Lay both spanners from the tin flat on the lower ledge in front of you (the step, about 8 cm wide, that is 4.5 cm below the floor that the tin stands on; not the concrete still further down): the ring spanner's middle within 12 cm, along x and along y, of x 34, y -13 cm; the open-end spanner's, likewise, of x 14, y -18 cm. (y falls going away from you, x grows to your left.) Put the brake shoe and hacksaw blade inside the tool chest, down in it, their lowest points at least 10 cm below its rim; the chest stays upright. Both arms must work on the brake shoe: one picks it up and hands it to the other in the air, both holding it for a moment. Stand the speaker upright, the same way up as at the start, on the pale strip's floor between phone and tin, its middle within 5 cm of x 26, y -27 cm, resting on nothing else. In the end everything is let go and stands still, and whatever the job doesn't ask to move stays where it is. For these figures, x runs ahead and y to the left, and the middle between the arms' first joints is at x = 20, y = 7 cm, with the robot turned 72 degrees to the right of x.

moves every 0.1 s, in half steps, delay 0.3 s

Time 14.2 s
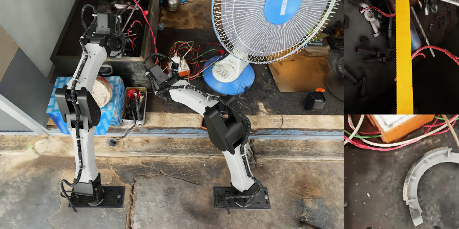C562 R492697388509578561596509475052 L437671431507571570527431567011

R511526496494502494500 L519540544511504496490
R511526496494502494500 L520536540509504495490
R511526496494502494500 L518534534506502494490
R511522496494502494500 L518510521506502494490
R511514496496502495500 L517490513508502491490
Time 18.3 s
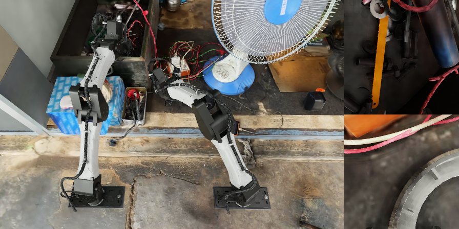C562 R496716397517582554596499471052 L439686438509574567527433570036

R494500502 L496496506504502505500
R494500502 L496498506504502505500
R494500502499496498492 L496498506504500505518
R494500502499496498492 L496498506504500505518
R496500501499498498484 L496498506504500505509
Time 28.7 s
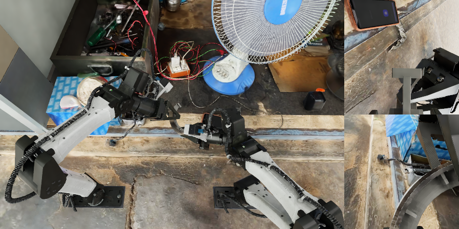C562 R503675325410534527516467593023 L497665335581559498555424464036

L506500504498500501473
L506500504
L506500504
L506500504
L506500504
L506500504
L506500504
L505500502
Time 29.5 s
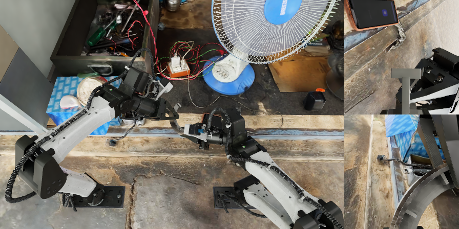C562 R503675325410534527516467593023 L497664335580559498555424464027

L505500502
L505500502
L505500502
L503500503
L504500505
L503500503
L503500503
R500500500502498499535 L503500503
R500498500502498499535 L503500503
R502504499499498498523 L503498503
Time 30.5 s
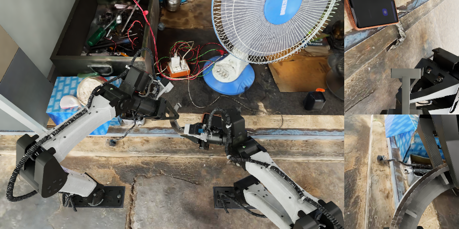C562 R503675325410534528516467593023 L497665335580560497555424465027

R503516497492500496500 L502490499
R505520496490500495500 L501488497
R505524496489500493500 L501488497
R506526494487500492500 L501488497
R518512483489496493500 L501488497
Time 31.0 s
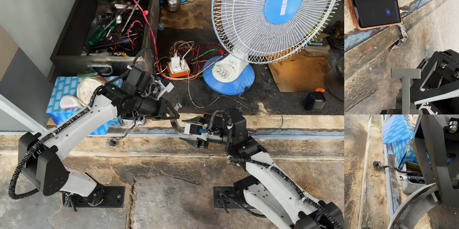C562 R502671326409529529517462591057 L498666336579561497556425466027

R531498473490494495500 L501488497
R557490470488496496500 L501488497
R579490473483500493500 L499488498
R590512503469508489508 L491460492502504493490
R589538526454514488508 L482432485501506491490
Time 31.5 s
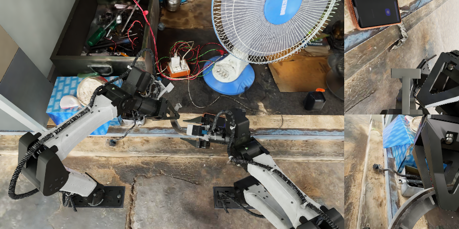C562 R504668324408526528516459590057 L498666336579561497556425466027

R597552579454534484515 L463394485501502491490
R607558622457554479512 L445374481499496492490
R610550619459560480517 L413390498500474500490
R615544608458562483512 L394412511498454507490
R626546577451560487513 L387448528501436502490
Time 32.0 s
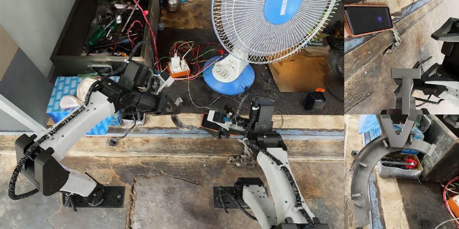C562 R523664337415531543529461587072 L498656337581558500554424464027

R633558556440560491507 L390470550503426497490
R643560529440558493500 L389484557504418492490
R647560509444556492500 L392484567507414489490
R654558487446554495500 L389474570511412488490
R658556473446552497500 L385464571514410487490
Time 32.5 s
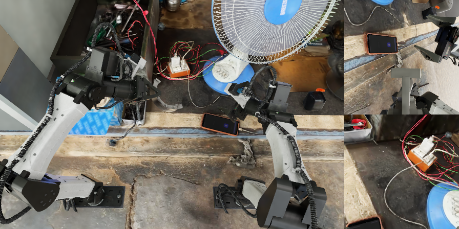C562 R546667358438545565557468576092 L481641344578556527562424478027

R660554466448548501500 L380458571516408486490
R656556461447544505500 L379458571516406486490
R650556463448540509500 L382462587514408487490
R646554465451538512500 L385464603515410488490
R643554468454534514500 L388470612514418491490
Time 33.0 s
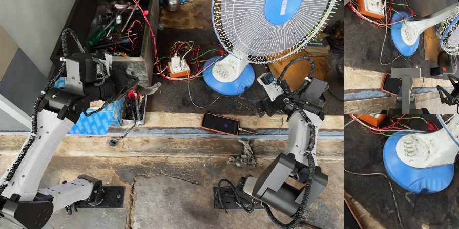C562 R580668363468558575580474554092 L463638355557551564561421509027

R641554469455532517500 L391474620512424492490
R638554472457534521500 L398472628513436495490
R636556472456536526500 L405472630516446497490
R632558472457536528500 L436480640512470498490
R632558472457536529500 L463494646508492497490
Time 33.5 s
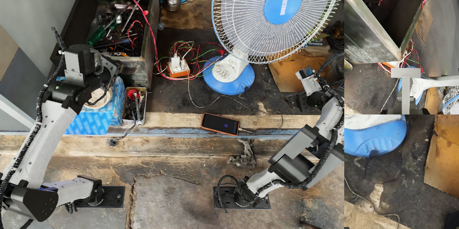C562 R616670364488567573591478535092 L446638373524550583549420535027

R620566467457536529500 L469518644497498499490
R606572464458534531500 L466540636487500500490
R572584482468526524500 L462548629486496503490
R547594503476518517500 L459554622485494505490
R506596504482510521500 L462572604481494506490
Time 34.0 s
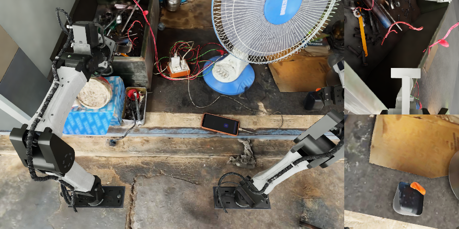C562 R650670368504573568596479517092 L438642402512552584541420544027

R494584506488504519500 L465588590477492508490
R477574493485500524500 L476610572474494509490
R465574478483500529500 L483626561472496510490
R466574474481500530500 L484630546471496508490
R466572474481500530500 L483626537472496510490
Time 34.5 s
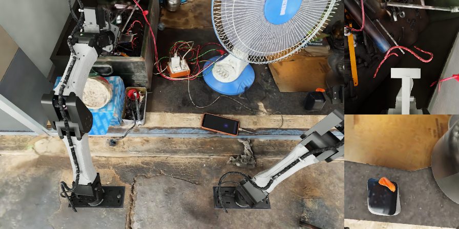C562 R660675371510574566597478510092 L435654429510558581540424551027

R470564474482500527500 L482610523474496509490
R470564474482500527500 L480596511477498508490
R470564474482500527500 L479586507482496508490
R470564474482500527500 L480580511488496508490
R470564474482500527500 L480558509492498507490
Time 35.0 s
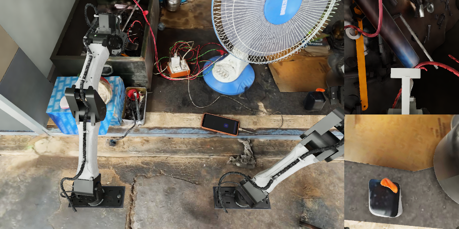C562 R660676371509575566597479511092 L436676440509568572541431560027

R468562475482500527500 L477542501492498507490
R469554477483500525500 L478510499498498507490
R472538480486500520500 L480492496500498506490
R475524481489500517500 L480494496500498506490
R477520482490500514500 L480494496500498506490
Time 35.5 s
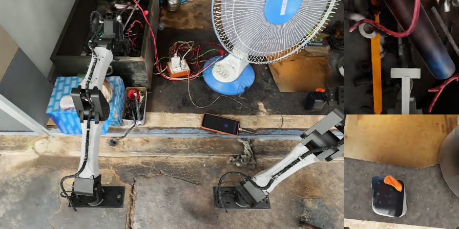C562 R659680371505577564598484511092 L436687441509573568541435564027

R477520482490500514500 L480494496500498506490
R478520484492500513500 L480494496500498506490
R478520484492500513500 L480494496500498506490
R478518484492500513500 L480494496500498506490
R480516486492500513500 L482494496500496506490
R480514486492500513500 L481494494499496504490
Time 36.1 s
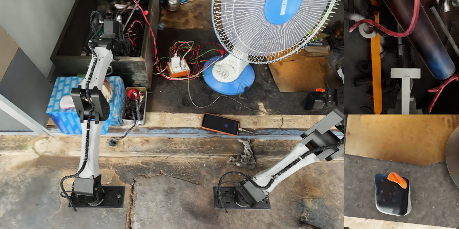C562 R658682371504578563598486511092 L436687441509573568541435564027

R480514486491500511500 L481494494498496505490
R480514486491500511500 L481494494498496505490
R480514486491500511500 L481494494498496505490
R482514485491500511500 L484494495
R482514485491500511500 L484494495
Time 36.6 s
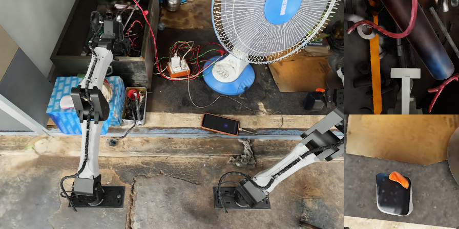C562 R658682371503578563598486512092 L436687442508572568542435563027

R483512487493500511500 L484494495
R485510488493500511500 L484494495
R485510488494500508500 L486496496
R486510490494500508500 L486498496
R486508490494500508500 L486498496
